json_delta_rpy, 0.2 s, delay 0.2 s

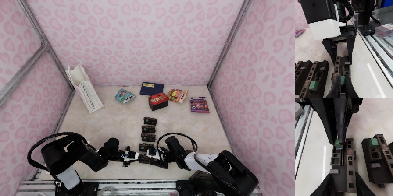R 142 -83 17, 7 78 -62, 100 -10 -1, 41. L 139 -17 51, -3 -94 -33, -98 10 -19, 10. Camera -121 -61 880, 65 0 -76, -1 -100 -1

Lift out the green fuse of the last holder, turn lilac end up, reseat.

{"right": {"rotation": {"roll": 0.1, "pitch": -0.1, "yaw": -0.1}, "grip": 0.00}, "left": {"grip": 0.00}}
